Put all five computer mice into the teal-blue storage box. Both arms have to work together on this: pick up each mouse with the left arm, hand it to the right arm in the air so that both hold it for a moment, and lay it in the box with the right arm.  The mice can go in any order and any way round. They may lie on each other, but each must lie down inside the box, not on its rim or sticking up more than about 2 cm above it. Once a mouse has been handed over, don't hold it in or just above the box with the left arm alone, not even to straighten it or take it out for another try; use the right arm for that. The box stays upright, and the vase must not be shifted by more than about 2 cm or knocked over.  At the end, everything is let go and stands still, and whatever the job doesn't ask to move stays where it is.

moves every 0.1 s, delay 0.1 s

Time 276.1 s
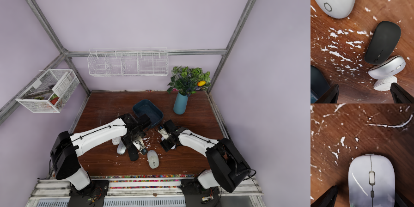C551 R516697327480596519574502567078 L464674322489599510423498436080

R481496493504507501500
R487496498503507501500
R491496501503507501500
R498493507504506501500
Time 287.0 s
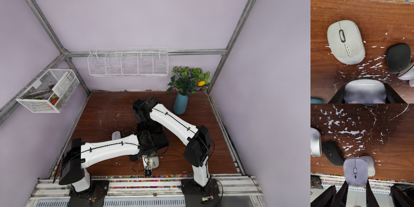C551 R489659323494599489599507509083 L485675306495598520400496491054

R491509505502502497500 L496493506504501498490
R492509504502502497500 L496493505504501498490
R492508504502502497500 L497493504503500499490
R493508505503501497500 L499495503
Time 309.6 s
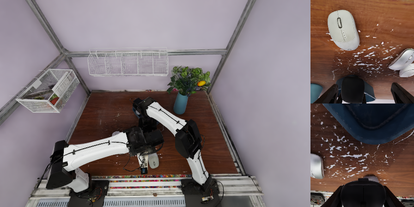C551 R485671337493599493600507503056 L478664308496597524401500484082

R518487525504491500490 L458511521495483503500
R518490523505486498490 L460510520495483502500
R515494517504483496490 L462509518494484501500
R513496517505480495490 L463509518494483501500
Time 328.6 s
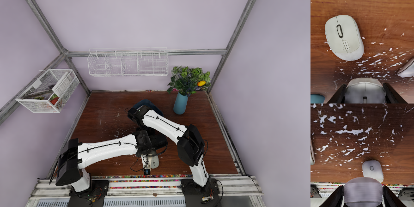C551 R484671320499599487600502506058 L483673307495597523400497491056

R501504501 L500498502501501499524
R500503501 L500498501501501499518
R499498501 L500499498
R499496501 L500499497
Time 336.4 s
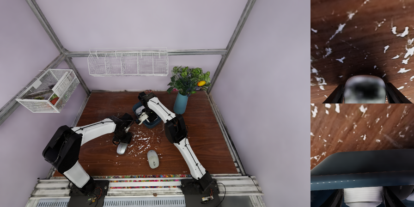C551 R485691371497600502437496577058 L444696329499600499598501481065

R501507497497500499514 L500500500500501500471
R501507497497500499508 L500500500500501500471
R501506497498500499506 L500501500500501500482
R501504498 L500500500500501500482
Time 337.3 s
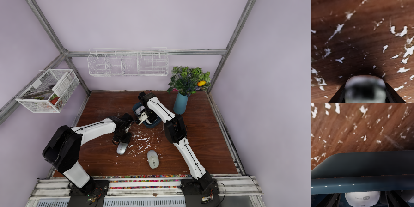C551 R485691371498600501437498577066 L444696329499600499598500479055

R502464498507505504500 L500467501
R498449503509510506500 L501452502
R495438508512518508517 L502446503
R495434507512524509517 L500446500
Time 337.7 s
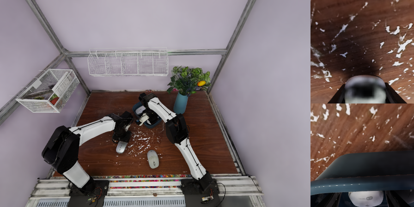C551 R487690369498600500440499580070 L444690330499600498598501480055

R497436503511528509510 L498462496500523500490
R499439500510530508500 L497476493499546501490
R500444497508531507500 L497485493499565500490
R501447493506532506500 L499487496500574499490
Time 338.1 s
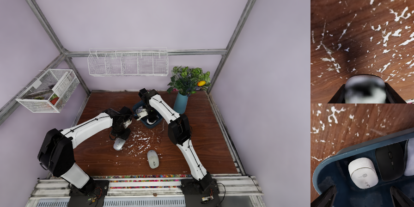C551 R487679369494600506461492592082 L444681330499600498591500457055

R501451489505532505500 L507484495501564499490
R500453485505532505500 L514481493501551499490
R501455483504532505500 L523478489501540500490
R502459481504532505500 L530476486501535501490
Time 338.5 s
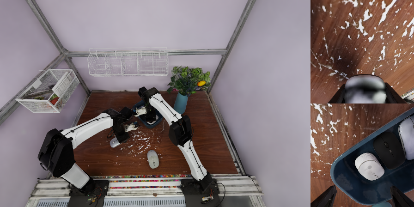C551 R487673366494600506489494599082 L445680328497600496552498415055

R503465481502532504500 L530479484501531502490
R503470481501532503500 L528483482500528503490
R502472482501532503500 L525488483499527504490
R502473481501532504500 L524489484499526505490
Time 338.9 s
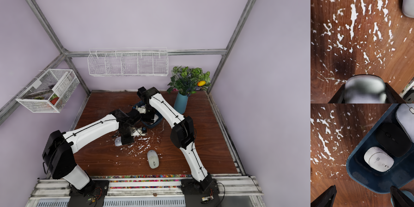C551 R488669360495600504518497598082 L456676323496600498521499402055

R502473481501532504500 L522490486500526504490
R501471482502532504500 L521490486501526504490
R499472483502531505500 L519491487501526504490
R498474482502531506500 L519491488501527504490
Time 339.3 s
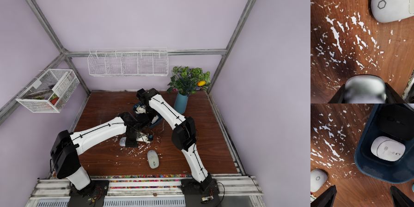C551 R490668354497600501542500591082 L463675319492600499498499400055

R498475482501531506500 L518492490501527504490
R497475484501532506500 L516493490501527504490
R495475486502532506500 L515493491502527504490
R496476485502531506500 L514493491502527503490
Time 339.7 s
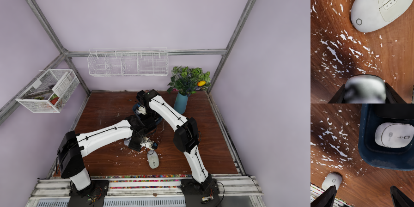C551 R490667349497600498566504575082 L470674315489599502471498404055

R496477484501531506500 L513492492502527503490
R495476486501531506500 L513492493502527503490
R494476489502532505500 L513492494503528503490
R494477489502531505500 L512493494503528503490
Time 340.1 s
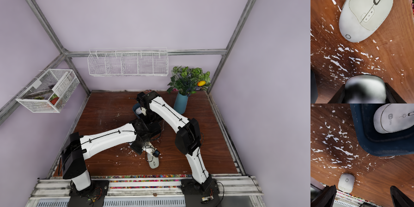C551 R490666343495600494587507550082 L474674312488599506444498417055

R495479487501531504500 L511493495503528503490
R496478487501531504500 L512493496503528502490
R495477486502527504500 L513493497504528501490
R494478484502523503500 L514493498504528501490
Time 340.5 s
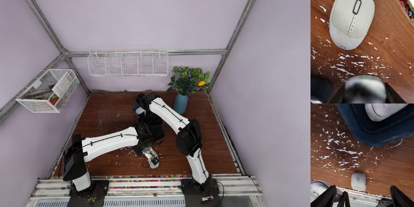C551 R489665339494599491597508523082 L477674310486598511424496435055

R493478482503515502500 L514493498504528500490
R492478480504510502500 L512494498504528500490
R494479480504506502500 L511494498505529500490
R495479480504504501500 L510494497505529500490
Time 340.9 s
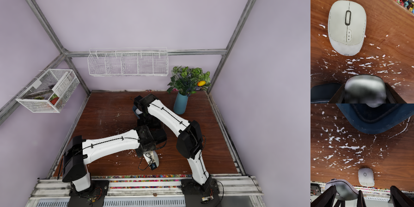C551 R487665333495599489599506510082 L480674309489598516409497458055

R495479484504503502500 L509492496505529499490
R496481485505503502500 L509489497505529498490
R497481486505503503500 L507487498504521497490
R497481488506503503500 L505485499504513497490
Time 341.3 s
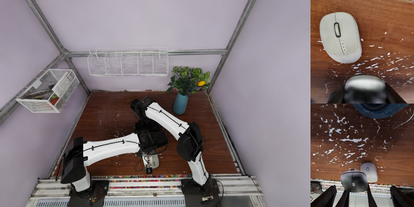C551 R486664328496599487600505508082 L482676308491598520402495483055

R496480493507502504500 L504486500503507497490
R495481495506502504500 L502487499503504497490
R496482495505502503500 L502487499503502497490
R496482496505502503500 L501487498502501497490
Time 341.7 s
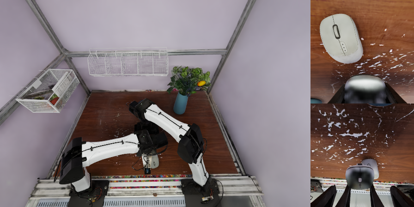C551 R485664325497599487600504508082 L483676308493597521401495491055

R496482495506501503500 L501488499502501497490
R495482494506501503500 L500492499
R496482496506501504500 L500497500
R498483498506502504500
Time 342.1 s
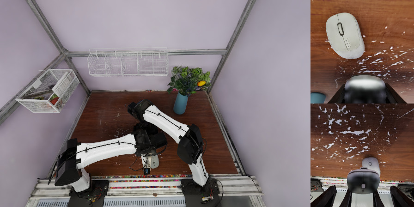C551 R484664323498599487600504508082 L484673308497597524400499492055

R500482500506502504500
R500482501506502504500
R499482501506501504500
R499482501506501504500
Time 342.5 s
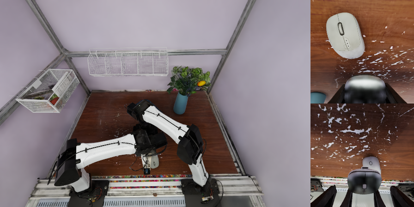C551 R484664322498599486600503507082 L484672308497597524400499492055

R499484501506501504500
R499489501505501503500
R499496502503500501500
R499502503
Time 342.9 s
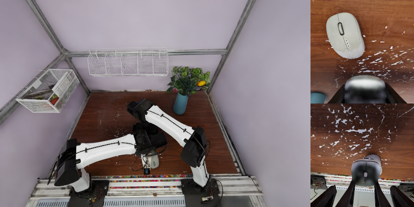C551 R483658321493599491599508507082 L484672308497597524400499492055

R500505503
R500505503
R500504502
R500504501
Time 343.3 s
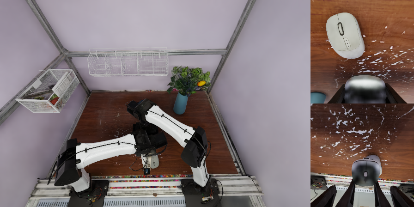C551 R483658322493599492599508507082 L484672308497597524400499492055

R500504501
R499504501
R499503500
hold
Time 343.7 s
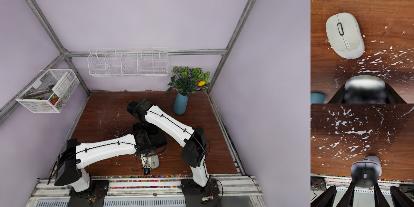C551 R483659322494599492600507507082 L484672308497597524400498492055

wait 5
R500508499499501499500
R501517498497501497500
R501525497496501495500
R502530495494501493500
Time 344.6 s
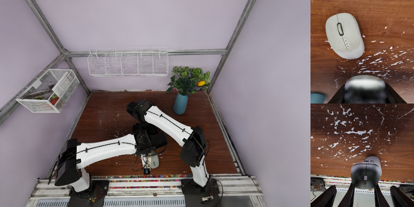C551 R483660322494599491600506507082 L484673308496597524400498492055

R501528496495501495500
R501523496497501497500
R501514497499501499482
R500508498499501499482
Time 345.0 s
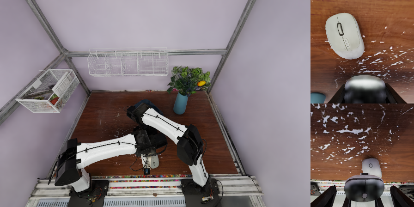C551 R484669321500599487600501507079 L484673308496597524400498492055

R500504499500502500490
R501503499
R501503499
R502503498
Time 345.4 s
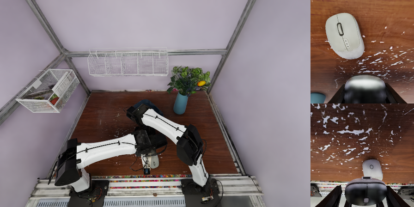C551 R483669321500599487600501507066 L484673308496597524400498492055

R502502498499501499470
R502501499499501499470
R501500499500500500481
R500500499499500500481
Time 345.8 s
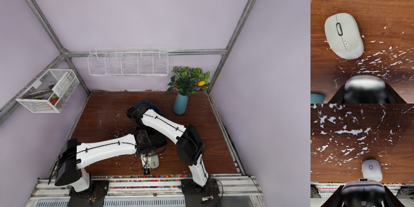C551 R484670321501599487600500506055 L483673308496597524400498492055

R500500499499500500481
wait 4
L501499500500500499532
L501499500500500499532
L501499500500500499522
hold
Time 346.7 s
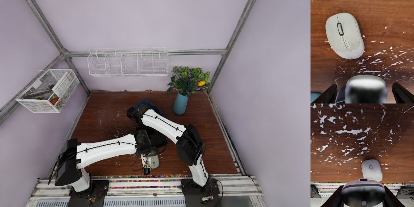C551 R484670321501599487600500506055 L484673308496597524400498492085

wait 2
R500500509505500506490 L499493495
R498500519510500513490 L499487490
R497498530512496513490 L499482486
R493488541513492512490 L497479484
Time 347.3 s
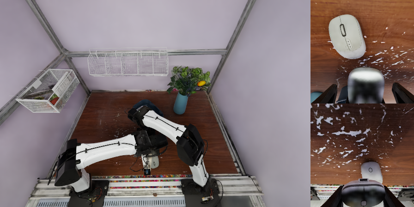C551 R485673321499599488600501506055 L485671307497597524400499493085

R487482547513486510490 L493484482
R486481546512480506490 L489490482499496501500
R490487542511477501490 L487496482498494501500
R497492536510476496490 L486501484497491501500
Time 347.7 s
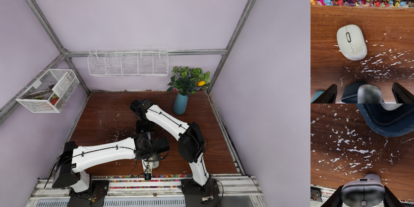C551 R481668334489599498598511516055 L486668302498597524400499494085

R500491532510476494490 L484506485496490501500
R501489532511476494490 L484508485495490501500
R501489531511476494490 L486507485494490500500
R502492531511477493490 L489506485494490499500
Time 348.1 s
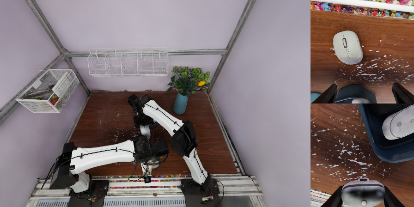C551 R478666344492600504593506537055 L483670299495597522401498486085

R503495530512477493490 L491505486494489499500
R503496530513477492490 L491505486494489499500
R503497529512478491490 L492505487494490498500
R500496531513478492490 L491506487494492499500
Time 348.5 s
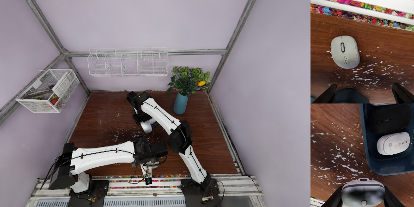C551 R478665352496599512583497556055 L482672296494598518403498478085

R500498530514479492490 L493503490496494499500
R502500528514479491490 L495500492497496498500
R500499529515479491490 L495499494498497498500
R498501530515479491490 L495499494498498499500
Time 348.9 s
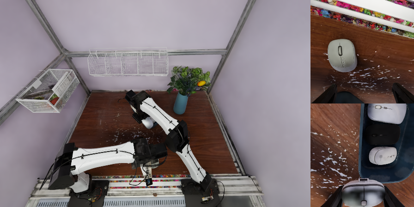C551 R478665358500598520570486570055 L481673295493599515404498473085

R497503529514479490490 L495499494
R497505529513479490490 L496499494
R497505528512479489490 L496499495
R497505527512480488490 L497499497
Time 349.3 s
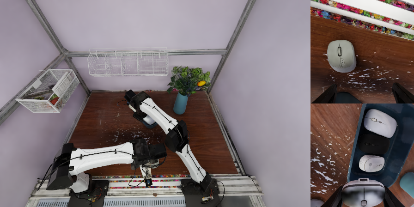C551 R478665364503595530553473580055 L481673294494599514404498472085

R496505525511480487490 L497500498
R497503525511480488490 L498501499
R496501525510479488490
R495498524510479488490
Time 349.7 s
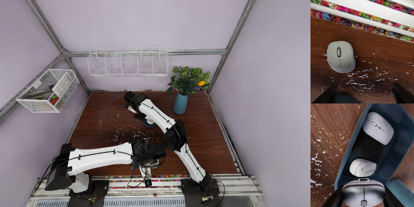C551 R478668368508593536534464587055 L480673293494599514404498472085

R495499523509479488490
R494499522509478488490
R494496521509478489490
R494495521509478490490
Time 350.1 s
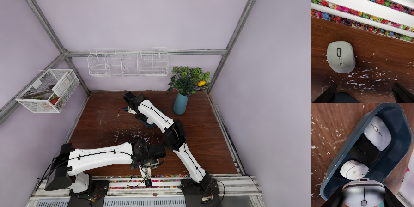C551 R478669372510591540511459590055 L480673293494599514404498472085

R495498520508478490490
R496498518507478490490
R496494518508478491490
R495490519508477492490
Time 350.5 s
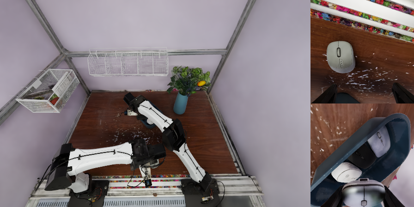C551 R477672374511590543490458590055 L480673293494599514404498472085

R495485518509477494490
R495479519510477495490
R496476519510477497490
R495473519510477498490
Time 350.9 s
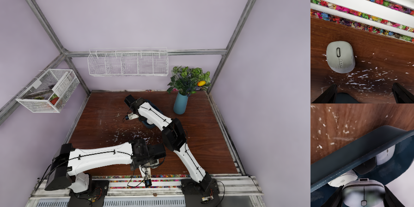C551 R476677376510589545464461585055 L480673293494599513404498472085

R494473518509477499490
R493474517508477500490
R492476515503476499490
R493478513499476497490
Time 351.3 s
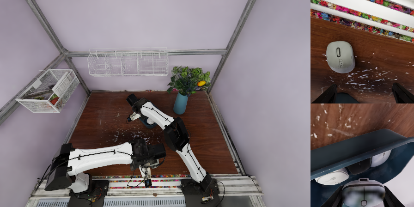C551 R476677379506588547447462576055 L480673293494599513404498472085

R493477512500482499490
R494486508501488499490
R497500502499493498490
R498504501499495499490
